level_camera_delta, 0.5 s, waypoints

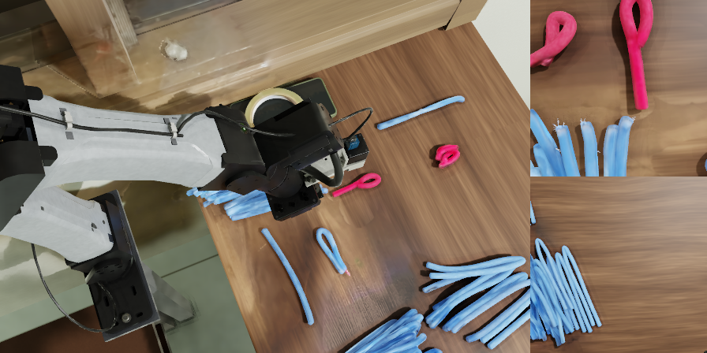R 222 446 -207, 46 88 16, 35 -1 -94, 92. L 62 716 244, 41 90 13, 31 0 -95, 33. Camera 758, 0 94 34, 100 0 0

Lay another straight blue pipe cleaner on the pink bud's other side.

R500500500500500500500 L494501493500499499501
